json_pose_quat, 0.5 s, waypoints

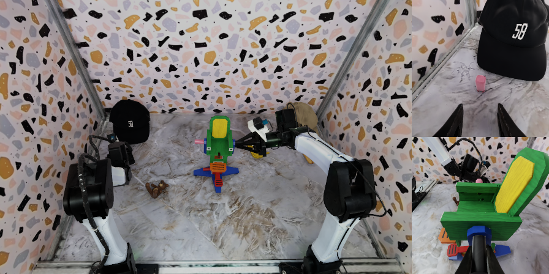R 387 -83 216, 4 96 -26, 100 -4 1, 13. L 459 422 55, 78 36 -51, 43 -90 1, 40. Camera -139 70 867, 65 -3 -76, -2 -100 3
{"right": {"position": [0.387, -0.083, 0.216], "rotation": [0.420, -0.571, -0.552, -0.439], "gripper": 0.013}, "left": {"position": [0.459, 0.422, 0.055], "rotation": [0.104, -0.847, -0.192, -0.485], "gripper": 0.040}}

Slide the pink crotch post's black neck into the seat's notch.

{"right": {"position": [0.387, -0.082, 0.216], "rotation": [0.421, -0.571, -0.552, -0.439], "gripper": 0.000}, "left": {"position": [0.479, 0.427, 0.049], "rotation": [0.081, -0.853, -0.128, -0.499]}}
